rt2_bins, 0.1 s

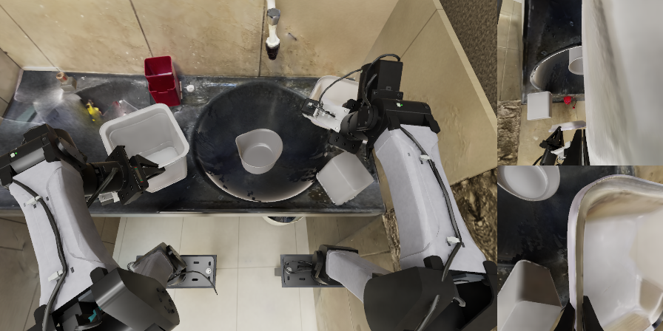R 319 -222 183, 47 -6 -88, 79 -42 45, 6. L 207 204 186, 41 -55 -72, 87 46 14, 2. Camera -5 14 701, 40 -2 -92, -1 -100 2

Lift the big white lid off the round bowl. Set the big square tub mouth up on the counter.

0 128 128 128 128 128 128 255 128 128 128 128 128 128 255
